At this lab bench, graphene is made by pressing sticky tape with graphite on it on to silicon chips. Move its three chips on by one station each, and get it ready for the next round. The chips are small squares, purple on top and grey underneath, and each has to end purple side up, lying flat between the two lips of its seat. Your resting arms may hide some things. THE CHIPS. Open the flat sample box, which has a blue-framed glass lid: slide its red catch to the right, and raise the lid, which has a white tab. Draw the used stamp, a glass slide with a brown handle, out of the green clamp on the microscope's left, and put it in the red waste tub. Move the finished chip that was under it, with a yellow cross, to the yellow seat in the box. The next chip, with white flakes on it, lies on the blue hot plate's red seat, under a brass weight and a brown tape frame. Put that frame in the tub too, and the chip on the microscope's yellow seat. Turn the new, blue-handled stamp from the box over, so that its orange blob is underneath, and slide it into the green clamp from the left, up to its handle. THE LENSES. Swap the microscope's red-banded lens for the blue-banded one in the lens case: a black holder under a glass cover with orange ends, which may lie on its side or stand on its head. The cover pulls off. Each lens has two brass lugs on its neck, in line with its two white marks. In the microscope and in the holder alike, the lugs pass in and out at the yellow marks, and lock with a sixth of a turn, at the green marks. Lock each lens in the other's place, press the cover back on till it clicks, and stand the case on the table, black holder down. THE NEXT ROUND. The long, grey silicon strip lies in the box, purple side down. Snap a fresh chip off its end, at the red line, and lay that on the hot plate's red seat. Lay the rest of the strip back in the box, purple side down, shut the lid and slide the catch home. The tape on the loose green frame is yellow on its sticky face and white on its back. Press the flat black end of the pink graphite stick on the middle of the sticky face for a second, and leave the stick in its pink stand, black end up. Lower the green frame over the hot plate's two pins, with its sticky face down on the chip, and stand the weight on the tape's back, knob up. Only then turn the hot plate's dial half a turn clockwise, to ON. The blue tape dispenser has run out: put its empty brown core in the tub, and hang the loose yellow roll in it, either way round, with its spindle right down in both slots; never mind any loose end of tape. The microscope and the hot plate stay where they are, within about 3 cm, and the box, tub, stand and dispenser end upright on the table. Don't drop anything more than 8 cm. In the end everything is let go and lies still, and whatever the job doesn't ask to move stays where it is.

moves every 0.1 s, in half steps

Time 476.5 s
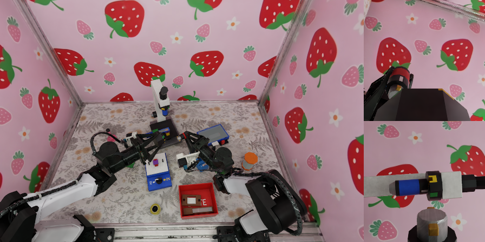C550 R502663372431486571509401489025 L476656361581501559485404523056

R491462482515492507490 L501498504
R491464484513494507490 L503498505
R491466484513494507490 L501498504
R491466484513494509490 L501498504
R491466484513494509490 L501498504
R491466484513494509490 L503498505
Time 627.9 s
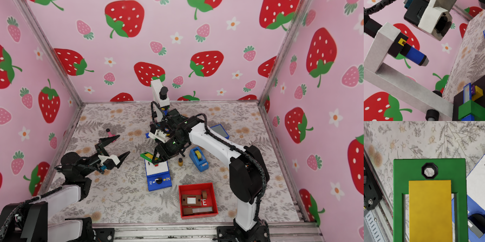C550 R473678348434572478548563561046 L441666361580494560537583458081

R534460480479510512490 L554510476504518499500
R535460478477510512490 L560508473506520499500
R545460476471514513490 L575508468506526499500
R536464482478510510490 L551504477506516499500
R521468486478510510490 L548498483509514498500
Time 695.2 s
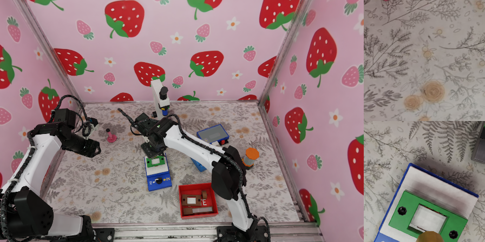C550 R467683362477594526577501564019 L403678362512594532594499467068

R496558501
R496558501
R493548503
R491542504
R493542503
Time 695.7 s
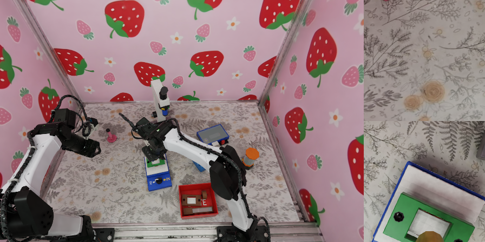C550 R467688362477594526577501564019 L403678362512594532594499467068

R495538503
R498540502
R498542502
R498540502
R498536502
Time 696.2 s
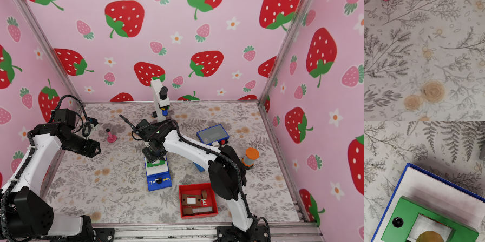C550 R467691362477594526577501564019 L403678362512594532594499467068

R498532502
R500532500
R500532498
R502532498
R500530498
R500532498
R500530498
R502530498
R502530498
R500530498
R502532498
R502532498
R500530498
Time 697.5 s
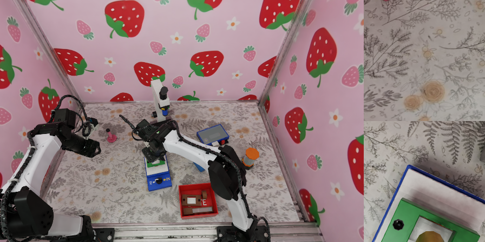C550 R466691362476593527577501564019 L403678362512594532594499467068

R500530498
R500530500
R500530500
R500528500
R500530500
R500530500
R500530500
R500530500
R500528500
R502528498
R502522498
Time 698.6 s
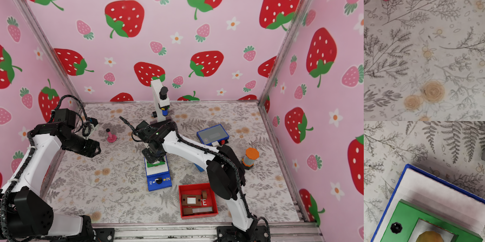C550 R466693362478594526577501564019 L403678362512594532594499467068

R500514498
R500510500
R500510500
R500510500
R500510500
R502514500
R502518498
R506522501
R507522503
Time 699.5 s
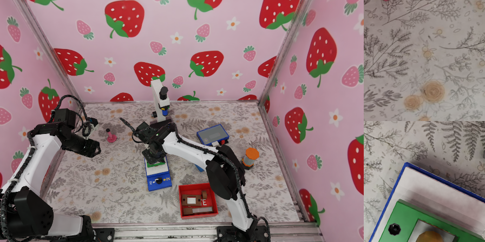C550 R467695362478594526577500564019 L403678362512594532594499467068

R505516505
R503510507
R503508505
R504510503
R504510501
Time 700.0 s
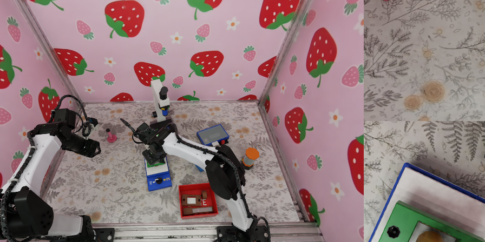C550 R467696362478594526577500564019 L403678362512594532594499467068

R504508501
R504506501
R504506501
R504506501
R502506500
R502504500
R502504500
R502504500
R504504501
R502504500
R502504500
R502504500
R502504500
R502504500
R502504500
R502504500
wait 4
R502502500500500500525
R500502500500500500525
R502502500500500500521
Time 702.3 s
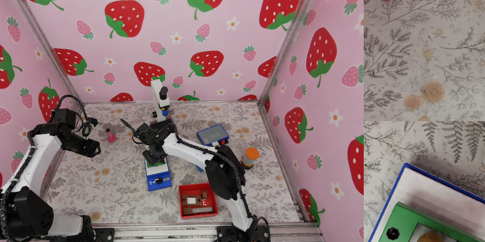C550 R466696362477594527577500564043 L403678362512594532594499467068

hold
R504502499
R505502497
R505502497
R505502497
R505486497
R505472497
R505448497
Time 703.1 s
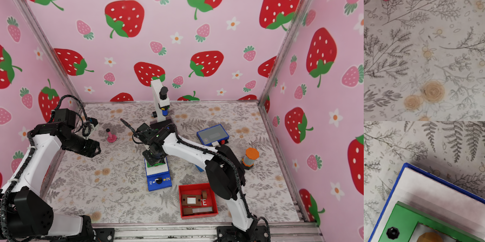C550 R466695362478594527577500564043 L403678362512594532594499467068

R502426498
R504424489498494498500
R509438475495488493500
R519464467492474486496
R521480467491462482500
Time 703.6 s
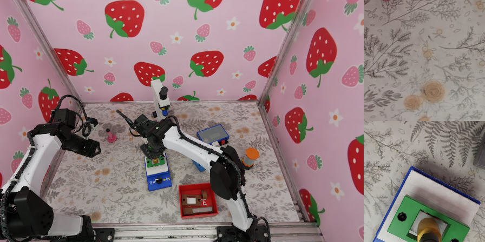C550 R466684362477594527573498568041 L403678362512594532594499467068

R518492461491452482494
R511496453489446484500
R507504451489444484500
R507504454489444484500
R506506456489444486500
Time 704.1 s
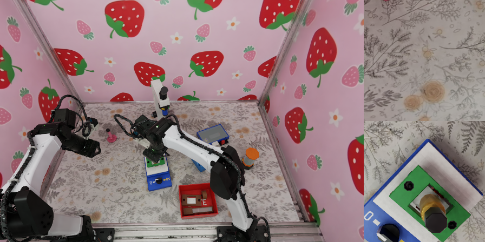C550 R469684358481597518550493587036 L403678362512594532594499467068

R505510454489442486500
R506518448489442486500
R504524446489442486500
R507536442487442483500
R511546443485442481500
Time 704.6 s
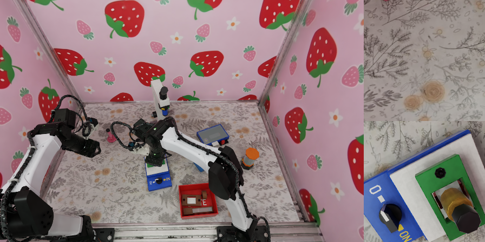C550 R470688353485598511518492598036 L403678362512594532594499467068

R513548445485446483500
R511542451485452485500
R509534455486458487500
R503520464489470492500
R505518464489476494500
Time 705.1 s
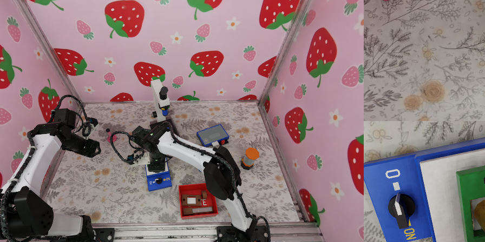C550 R471694348491599505494494600036 L403678362512594532594499467068

R504518466489478494500
R506520467487478491500
R504518466489478494500
R504520466487478491500
R504518468489480494500
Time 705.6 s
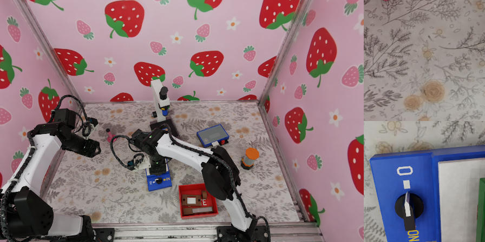C550 R472697346494600504482495598036 L403678362512594532594499467068

R503512472489486496500
R503508472491490496500
R503506474491494496500
R503504476490496498500
R503504476490498498500
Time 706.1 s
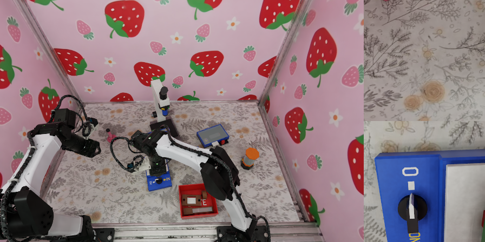C550 R472698346494600503478496597036 L403678362512594532594499467068

R504504478490498498500
R504504478490498498500
R504502478490498498500
R505502476491498496500
R504502478490498498500
R504502478490498498500
R505502476490498498500
R505502476490498498500
R505502476490498498500
R502500478490498498500
R502500478490498498500
R504500478490498498500
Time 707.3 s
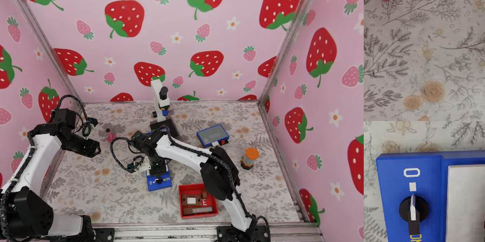C550 R472699345494600502478496597036 L403678362512594532594499467068

R504500480491498496500
R504500480493498497500
R504500480493498497500
R504500480493498497500
R503500482493498497500
R505500483493498497500
R505500483493498497500
R505500483493498497500
R505500483493498497500
R505500483493498497500
R503500484492498498500
R502500488494500499500
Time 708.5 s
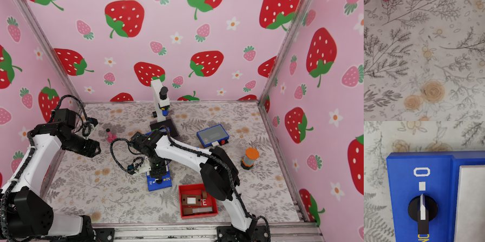C550 R472699344495600500477499597036 L403678362512594532594499467068

R499500494
hold
hold
hold
R496520497
R496538497
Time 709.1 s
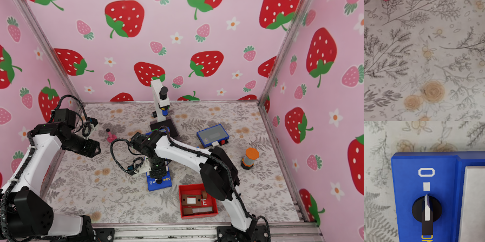C550 R472700343496600499477500597036 L403678362512594532594499467068

R494544499
R494546501
R489540504
R491530504
R491526504
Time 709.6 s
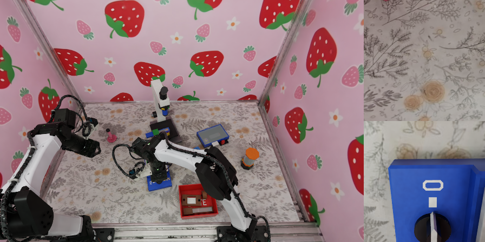C550 R473707342497600498477501597036 L403678362512594532594499467068

R491524504
R493524503
R495524503
R495524503
R495524503
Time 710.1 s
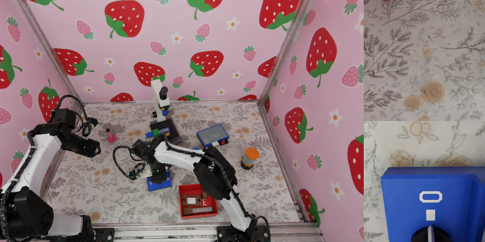C550 R472710342496600498476501597036 L403678362512594532594499467068

R498520502
R498514502
R498508502
R498506502
R498506502
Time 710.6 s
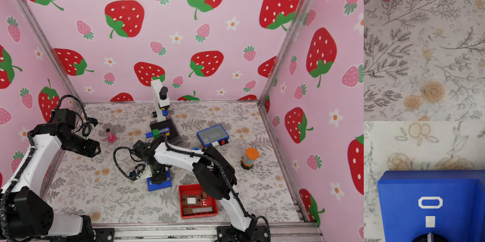C550 R472711343496600498476501597036 L403678362512594532594499467068

R498506502
R498506502
R498506502
R498506502
R498506502
R500506500
R500504500
R502504500
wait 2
R500502500500500500494
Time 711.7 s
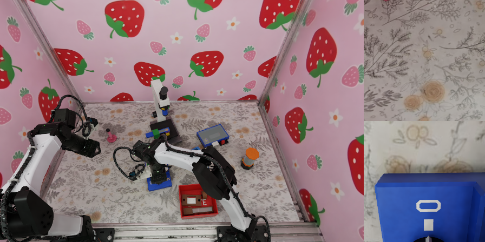C550 R472712343495600499476500597035 L403678362512594532594499467068

R500502500500500500494
R502502498500500500488
R502502500500500500488
R502502500500500500488
R500500500500500500489
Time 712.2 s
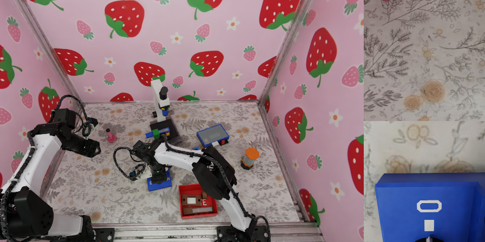C550 R472712343495600499476500597015 L403678362512594532594499467068

R500502500500500500491
R500500500500500500493
R500500502500500500494
R500500502500500500495
R500500502500500500495
R500500502500500500504
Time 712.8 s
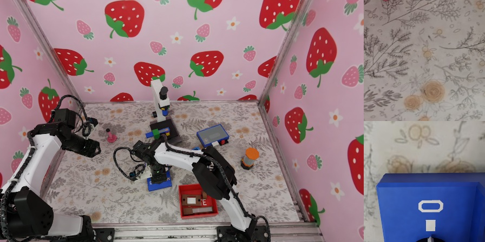C550 R472712342495600498476501597010 L403678362512594532594499467068

hold
R500500502500528502500
R500500502499554504500
R499500504499574514500
R501500506501584525500
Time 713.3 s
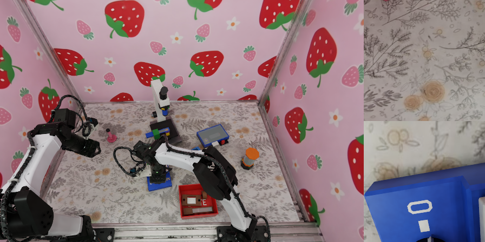C550 R472712342493600500498500600010 L403678362512594532594499467068

R497500504505586538500
R492498500508584544500
R491498502511582547500
R493498507516582546500
R492498509522582543500
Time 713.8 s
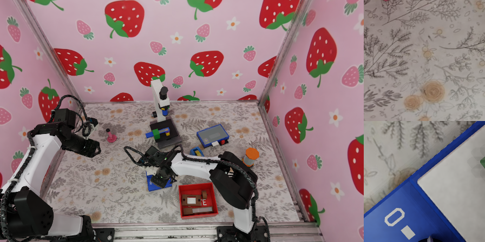C550 R471712343469594517547500588010 L403678362512594532594499467068

R492496509527582542500
R494498509527586532500
R496500509524588525500
R498500508515592515500
R500502508512594510500
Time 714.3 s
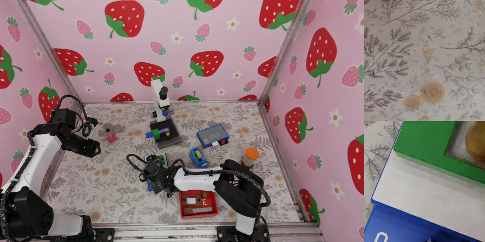C550 R472711343473585545585499553010 L403678362512594532594499467068

R502502509509596508500
R503502507507596505500
R505502505505586505500
R507502505506574503500
R511502506504564503500
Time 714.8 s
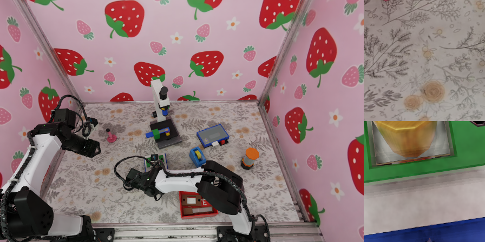C550 R471711343499585553600499504010 L403678362512594532594499467068

R511502504504558503500
R513502507500554502500
R515502509495552503500
R515502509498538502500
R511502504500524502500
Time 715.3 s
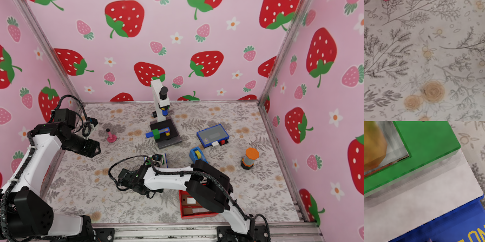C550 R471711343513585550597499477010 L403678362512594532594499467068

R509502504500514502500
R507502505500510502500
R507502505500508500500
R507502505500508500500
R507502505500508500500
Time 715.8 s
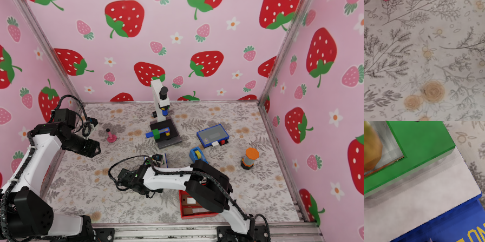C550 R471711343513585550597500475010 L403678362512594532594499467068

R507502505500508500500
R507502505500506500500
R507502505500506500500
R507502505500506500500
R507502505500506500500
R507502505500506500500
R507502505500506500500
R507502505500506500500
R507502505
R507502505
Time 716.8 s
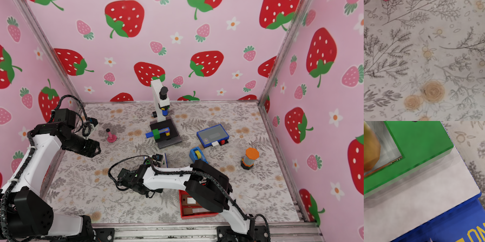C550 R471711343513586550596500474010 L403678362512594532594499467068

R507502503
R507502503
R507502503500504498520
R507502503500502498520
R506500503500500498513
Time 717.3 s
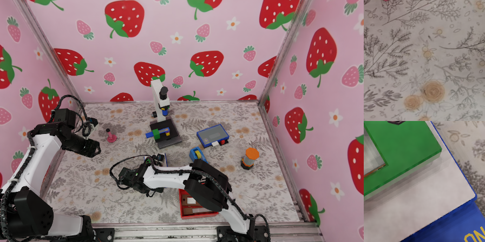C550 R472713344515586548595500470029 L403678362512594532594499467068

R500492500
R500492500503494496500
R500492500503494496500
R496468497505492497500
R493446495505490497500
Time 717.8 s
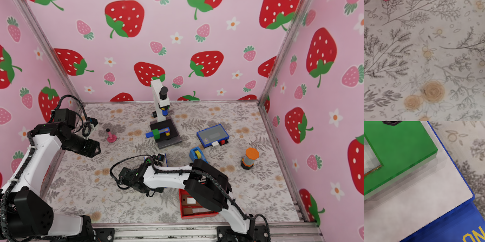C550 R472712343516586548595500469029 L403678362512594532594499467068

R489422496507490497500
R484406497509488498500
R490420498509490498500
R498442498509490498500
R503458496509490498500
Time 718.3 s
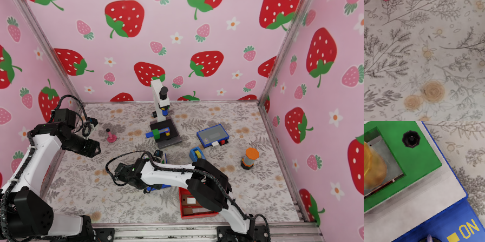C550 R471705344517586547595499469029 L403678362512594532594499467068

R498460498508490500500
R496460499510490500500
R496460499510490502500
R494460499510490502500
R494460499510490502500
R494460499510490502500
R494460499510490502500
R492460498510490502500
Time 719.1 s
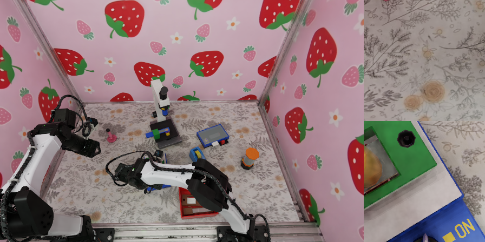C550 R472705344517586547595498469029 L403678362512594532594499467068

R494462501510490502500
R493468503510492502500
R497476506508494500500
R497480504508494500500
R497480504506494499500
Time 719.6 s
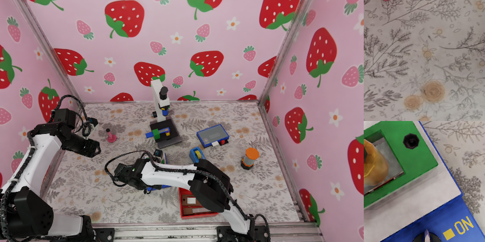C550 R471703343516586549596499470029 L403678362512594532594499467068

R495480503506494501500
R495480503506494501500
R495480503506494501500
R495480503506494501500
R495480503506494501500
R495482503506496501500
R496488501506498501500
R498494502
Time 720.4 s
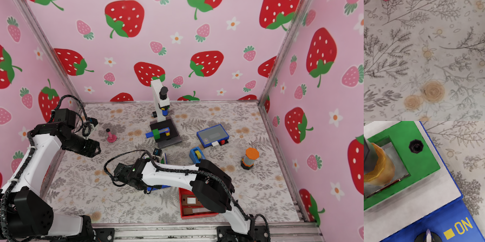C550 R471701343515585551596499473029 L403678362512594532594499467068

R498496502
hold
hold
R499500504497486493500
R501500506491474484500
R501502506488462479500
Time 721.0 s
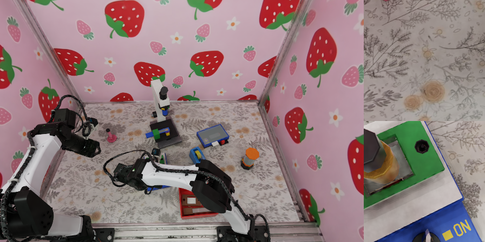C550 R471701343515585551597496478029 L403678362512594532594499467068

R499502504484458477500
R498504500483454474500
R498504500480454476500
R498506502480452476500
R500508502478452475500
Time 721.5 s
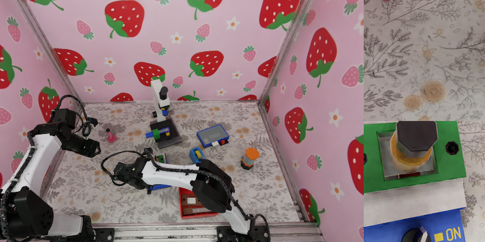C550 R471700343515586549597478509029 L403678362512594532594499467068

R500508500478452475500
R498508500478452477500
R496510499478450477500
R496510499478450477500
R496510499477450479500
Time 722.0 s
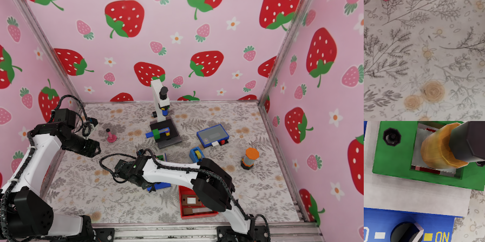C550 R471700343514588546585466540029 L403678362512594532594499467068

R496510499477450479500
R496512499477450479500
R496510499477450479500
R494512497477450479500
R494514497477450481500
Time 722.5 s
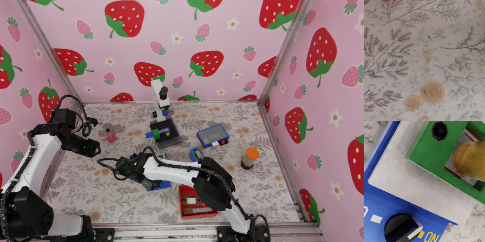C550 R471700344513590542565460564029 L403678362512594532594499467068

R496516497477448481500
R496518497477448481500
R496516497477448481505
R494516497477448481505
R494516497477448483500
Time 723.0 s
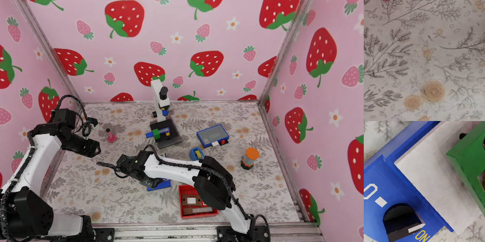C550 R471700343512592538533460586034 L403678362512594532594499467068

R494518497477448483500
R496520497477448483500
R494520497477446483500
R494520497476446485500
R493520497476446485500
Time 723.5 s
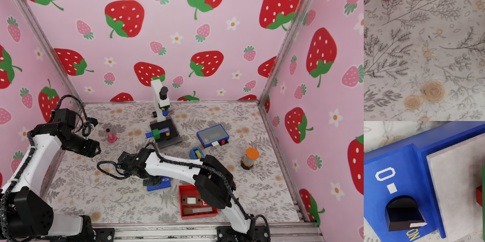C550 R472700344511593534499466594034 L403678362512594532594499467068

R495522495478446486500
R493522495478446486500
R493522495478446486500
R495522495476446487500
R494522497476446487500
